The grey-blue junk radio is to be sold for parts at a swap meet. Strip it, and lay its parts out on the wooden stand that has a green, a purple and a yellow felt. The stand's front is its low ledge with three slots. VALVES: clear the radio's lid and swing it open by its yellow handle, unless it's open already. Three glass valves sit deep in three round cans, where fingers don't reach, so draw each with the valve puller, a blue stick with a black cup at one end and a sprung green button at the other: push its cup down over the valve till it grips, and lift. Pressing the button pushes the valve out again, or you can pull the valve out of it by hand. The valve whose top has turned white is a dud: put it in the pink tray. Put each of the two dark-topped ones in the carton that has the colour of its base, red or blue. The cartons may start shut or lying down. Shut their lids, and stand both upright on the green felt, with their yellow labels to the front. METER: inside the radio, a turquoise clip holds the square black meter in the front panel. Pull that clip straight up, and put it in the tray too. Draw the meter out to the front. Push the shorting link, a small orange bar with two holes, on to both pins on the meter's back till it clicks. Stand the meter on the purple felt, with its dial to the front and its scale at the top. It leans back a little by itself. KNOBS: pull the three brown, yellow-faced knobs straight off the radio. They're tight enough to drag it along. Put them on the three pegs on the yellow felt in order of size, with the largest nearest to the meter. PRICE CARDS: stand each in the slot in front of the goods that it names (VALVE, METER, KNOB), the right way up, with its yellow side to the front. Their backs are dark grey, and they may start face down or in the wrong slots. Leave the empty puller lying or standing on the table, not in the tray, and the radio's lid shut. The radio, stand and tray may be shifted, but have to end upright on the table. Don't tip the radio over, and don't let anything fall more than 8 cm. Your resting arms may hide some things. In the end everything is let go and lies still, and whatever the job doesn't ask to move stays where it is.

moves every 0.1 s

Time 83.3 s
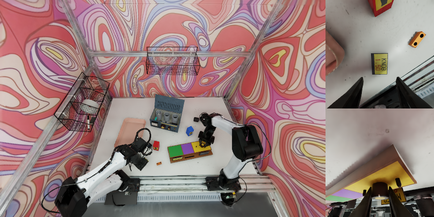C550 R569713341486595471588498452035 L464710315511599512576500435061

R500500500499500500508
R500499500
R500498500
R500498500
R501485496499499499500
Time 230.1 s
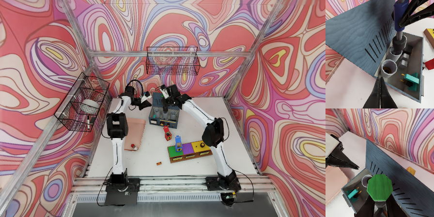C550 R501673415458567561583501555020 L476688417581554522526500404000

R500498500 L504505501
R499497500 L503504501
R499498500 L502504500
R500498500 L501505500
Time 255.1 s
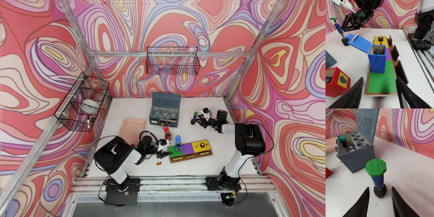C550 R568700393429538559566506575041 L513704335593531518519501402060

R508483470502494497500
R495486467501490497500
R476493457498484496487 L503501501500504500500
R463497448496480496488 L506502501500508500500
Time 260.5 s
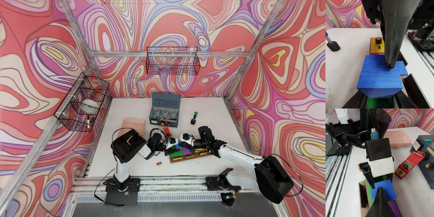C550 R526693335413547513516502599000 L527709338595531510510501400036

R503508499499502498500
R503508498498502498500
R503508498498502497500
R503508498498502497500
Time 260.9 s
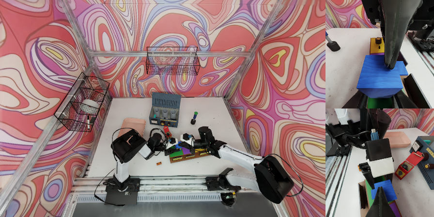C550 R526693335412546514517501599000 L527709338595531510510501400036

R503508498498502497500
R504508498498501497500
R504508498498501497500
R503508498497501497500
R503507498497501497500
R503507498497501497500
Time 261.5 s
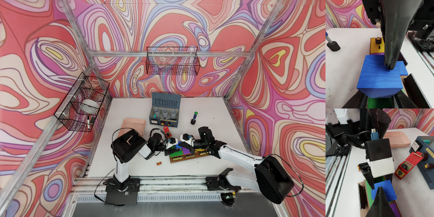C550 R526693335413546515517501599000 L527709338595531510510501400036

R503507498497501498500 L500500500500500500522
R503507498497501498500 L500500500500500500522
R503507498497500498500 L500500500500500500516
R503507498497501498500
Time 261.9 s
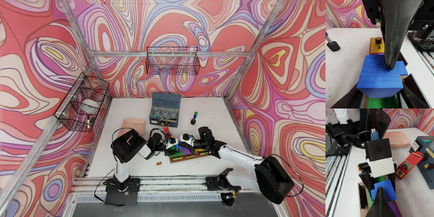C550 R526693335413546515517501599000 L527709338595531510510501400056

R503507498497501498500
R503507498497501498500
R505501496496501497500
R507495494495500497500
R513489491496499497500
R518484491497497498500
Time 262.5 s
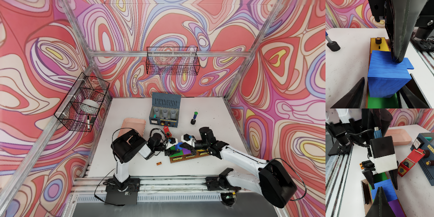C550 R528693333414550514518503598000 L527709338595531510510501400056

R521478494499498500500 L490497497498501501500
R521473496501497502500 L481494494497501502500
R512468500504496505500 L471486495498500501500
R504462504508495508500 L465479497500499500500
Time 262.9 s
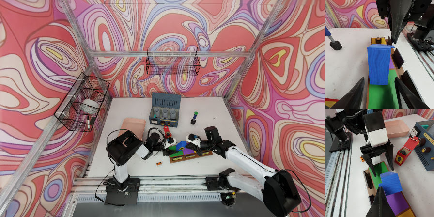C550 R537692332418556515523508597000 L523705338595531511511501401056

R496463505509494509500 L464484504502496499500
R493465506510494509500 L465494509502493499500
R491467506509494509500 L459508517500487500500
R491468507510495510500 L454512525501481500500
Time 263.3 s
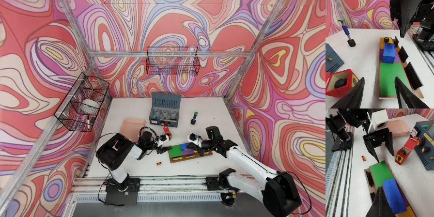C550 R538692331418556514522508597000 L511703343593530522522502403056

R491467508510495510500 L455511528502480499500
R491468508510495510500 L458511528501480499500
R491470507509496509500 L468512526500482499505
R493479505507497507500 L475511524500484499505
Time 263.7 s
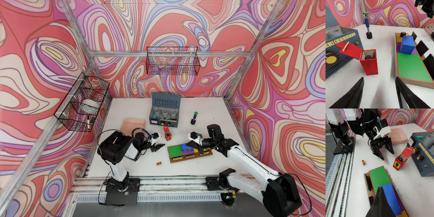C550 R536685333415550515519504598000 L499708351587530539541503409059

R496489502504498504500 L489511518499489500500
R498496501 L498510513498493500500
L501504509499495500500
L500500508500496499500
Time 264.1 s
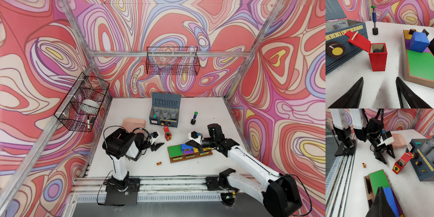C550 R535683333413547514517502599000 L498712355584532545547501412061

L499498505
L499499503
L499499502
L499499502
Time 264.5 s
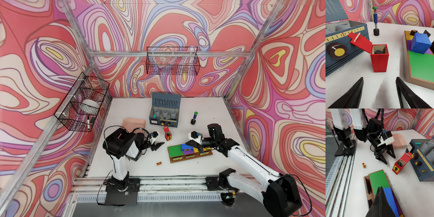C550 R535683333413547514517501599000 L498711356583531546548501412061

hold
hold
hold
hold
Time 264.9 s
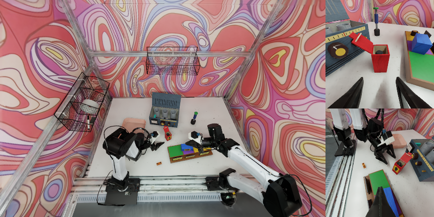C550 R535683333413547514517501599000 L498711356583531547549501413061

L507503505
L514506510500499501500
L522508513
L525508513500499500500
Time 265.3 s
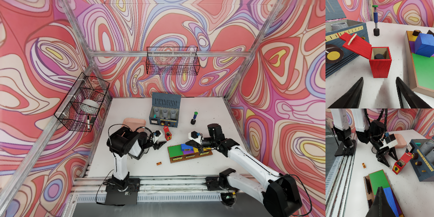C550 R535683333413547514517501599000 L503713358583531546548501412061

L522508512
L519507511500499499500
L514505510
L512503509
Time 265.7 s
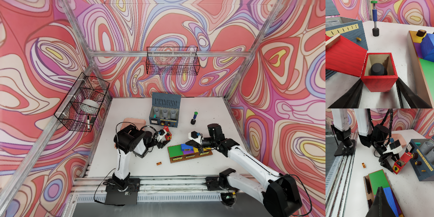C550 R536683333413547515517501598000 L509716361583531546548501412061

L508501506
L504501503
hold
hold
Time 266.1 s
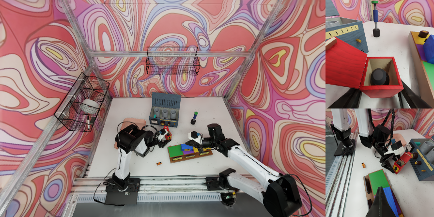C550 R536683333413547515518501598000 L511716363583531547549501413061

hold
hold
L501501500500500500461
L501500500500500500461
L501499500500500500479
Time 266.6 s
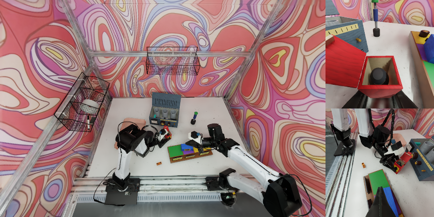C550 R536683333413547515518501598000 L511716363583531547549501413036

L500499500500500500486
L500499500500500500486
L500499500500500500486
R506508498501495496514 L500496497498502501490
R511515496502491493512 L499492494496503502490
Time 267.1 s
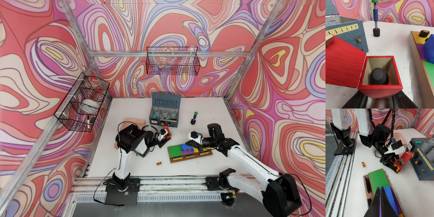C550 R536684333414548514517501599003 L511716363583531547549501413036

R518520499502487491529 L498489493496508503490
R520522499501484491520 L497487493498512503490
R518518500501484494525 L495490493499517503490
R515515499501484498515 L492494493499519504490
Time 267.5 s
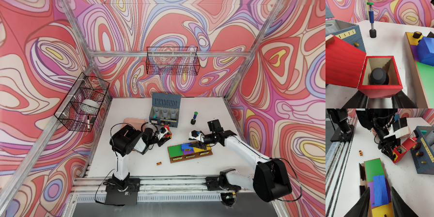C550 R543691338420559507508499600043 L510713363586534539541499409036

R509516497499487501518 L489493494499523502490
R504518497496490502511 L488489493500526500490
R497515494496493503506 L488487497501524498490
R494510493497495504500 L488486497501521496490
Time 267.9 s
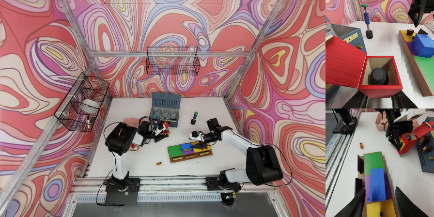C550 R545698340421561500500501600056 L506710367591534524525501403036

R494502493499497505500 L491488496500516497490
R495500493499498505500 L492491497500511497490
R495501491498498504500 L495495494499508498490
R496501490497498504500 L496498492498506498490
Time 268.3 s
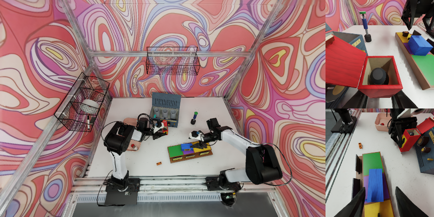C550 R545698341420561501500498600057 L505708368593532518518503402036

R496502489496498504500 L497499492497505499490
R496502488496498504500 L497499493498504499490
R497502489496498503500 L497498494498504499490
R498501492497498502500 L497498494498504498490
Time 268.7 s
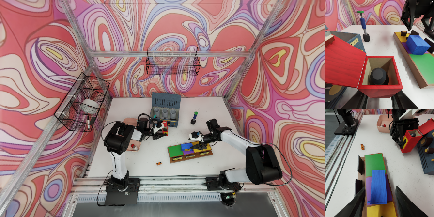C550 R545698339419559499499500600057 L505708367593532516516503401036

R498500496 L497498495498503498490
R499501498 L499497497
R500501498 L500498498
R501502499
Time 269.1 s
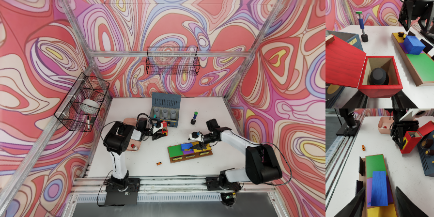C550 R544698339418557498498500600057 L504708366594531513513500401036

hold
hold
hold
hold
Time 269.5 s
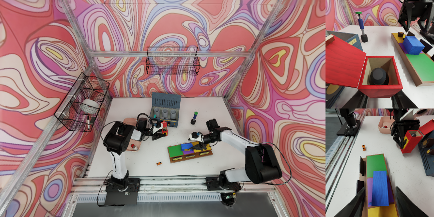C550 R544698338418558497497501600057 L504708366594531513513500401036

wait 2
R496504504502501500500
R491508507503502501500
R487514506503501500500
R485517506
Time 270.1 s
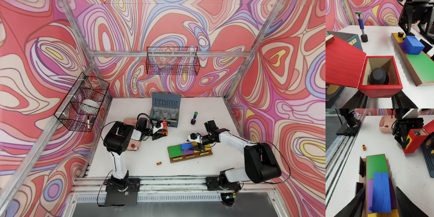C550 R541701337418557496496502600057 L504708366594531513513500401036

R486516507503501500500
R489516508503502500500
R491514508504502499500
R492513508504502499500
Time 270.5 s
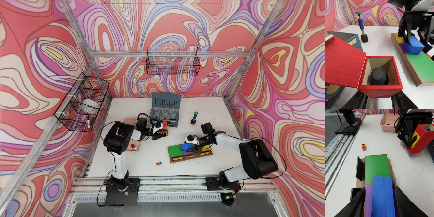C550 R538706337417556495495502600057 L504708366594531513513500401036

R493512506503502498500
R495512505501503497500
R497509505501503497500
R499506506502503497500
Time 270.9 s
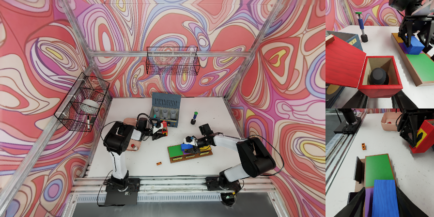C550 R536708336417556494495503600057 L504708366594531513513500401036

R501504507502503497500
R501503507502502497500
R501503506502502497500
R501503506502502498500
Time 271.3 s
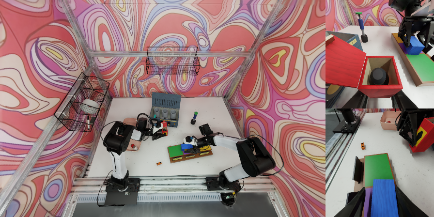C550 R536709337418557495496503600057 L504707366594531513513500401036

R501502506502502498500
R500501505
R500501503
hold
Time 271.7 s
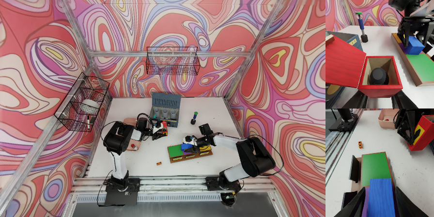C550 R536709338419558497497502600057 L504707366594531513513500401036

hold
hold
hold
R500499499500500500465
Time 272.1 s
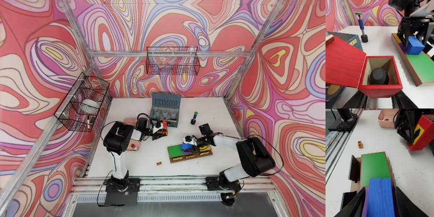C550 R536709338419558497497502600048 L504707366594531513513501401036

R500499500500500500465
R500499500500500500482
R500499499500500501486
R500499499500500501486
